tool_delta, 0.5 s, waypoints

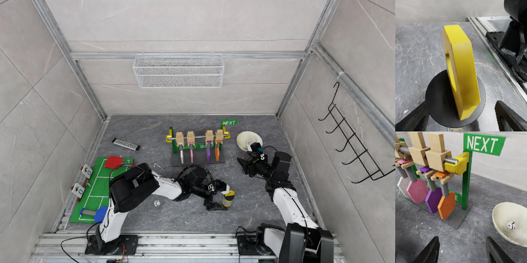R 209 722 451, -54 34 77, 82 -1 58, 58. L 124 838 299, 90 39 -21, -21 -4 -98, 79. Camera 890, 0 77 64, 100 0 0

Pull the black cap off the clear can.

R499499500499500500501 L515493501502505504501
